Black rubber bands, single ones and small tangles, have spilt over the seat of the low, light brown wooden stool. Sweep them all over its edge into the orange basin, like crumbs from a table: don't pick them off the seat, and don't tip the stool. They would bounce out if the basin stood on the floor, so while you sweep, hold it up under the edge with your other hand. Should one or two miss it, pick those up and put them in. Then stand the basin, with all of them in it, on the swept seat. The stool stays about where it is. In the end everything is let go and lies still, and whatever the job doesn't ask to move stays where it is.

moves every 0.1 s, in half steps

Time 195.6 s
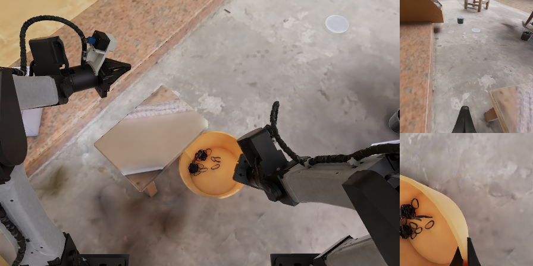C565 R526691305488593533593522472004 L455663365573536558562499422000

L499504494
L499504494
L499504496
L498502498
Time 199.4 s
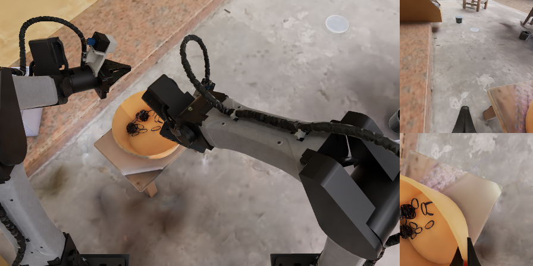C565 R488667320491594532591521464003 L455663365574536557561498421000

R489510505506502499498
R491514505
R494514501
R498512500
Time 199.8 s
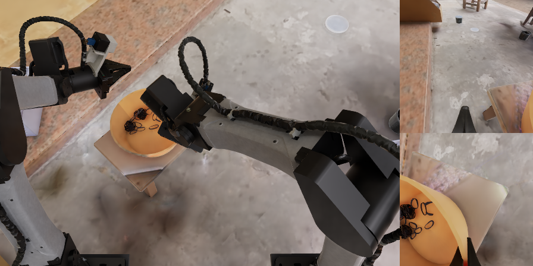C565 R486668321490594534590523463004 L455663365574536557561498421000

R501512496
R501510496
R501510496
R503510494
R503510494
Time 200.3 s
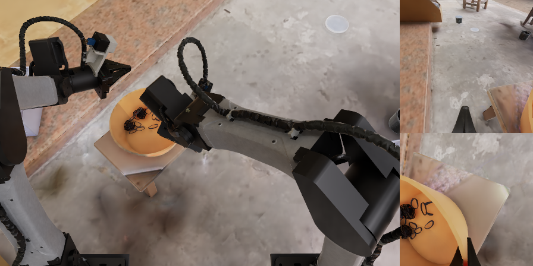C565 R486668321490593535590523463004 L455663365574536557561498421000

R503510494
R505510495
R507510495
R507510495
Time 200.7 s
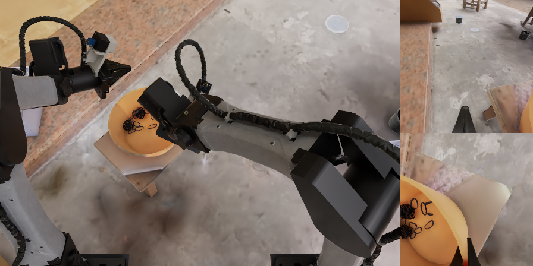C565 R486668321490593536590523464004 L455663365574536557561498421000

R509510495499500496530
R509508495497498495530
R506506497498498498520
hold
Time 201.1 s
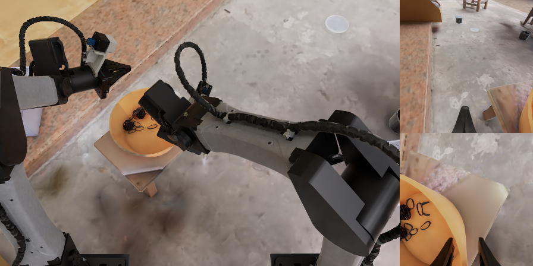C565 R486670321492593535590522463032 L455663365574536557561498421000

hold
hold
R500496500
R500496500
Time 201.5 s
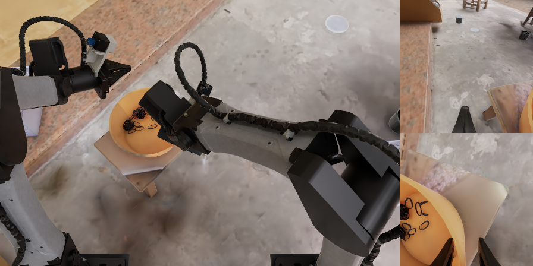C565 R487670321492593535591521464032 L455663365574536557561498421000

R501486496
R501476492
R505452480
R508428471
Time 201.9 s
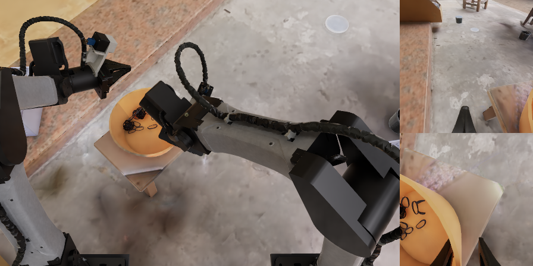C565 R488669319493594534591520464032 L455663365574536557561498421000

R507406465
R505398462
R504414472
R505432480
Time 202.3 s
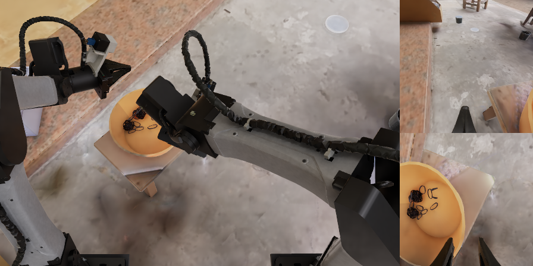C565 R488657314491594534592521466032 L455663365574536557561498421000

R506456489
R503468494
R498470498
R496468501503504505500
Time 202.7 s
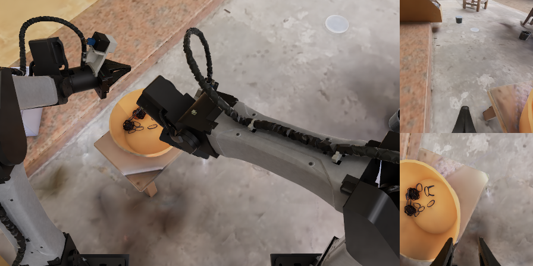C565 R490657313494594533592518465032 L455663365574536557561498421000

R494468503505504505500
R491468505505504507500
R491472505505502505500
R495482503
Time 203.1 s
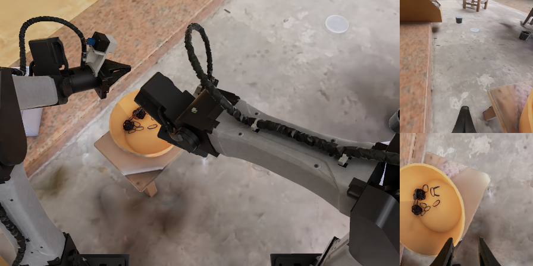C565 R489653313492594534591521464032 L455663365574536557561498421000

R500492502
hold
hold
hold
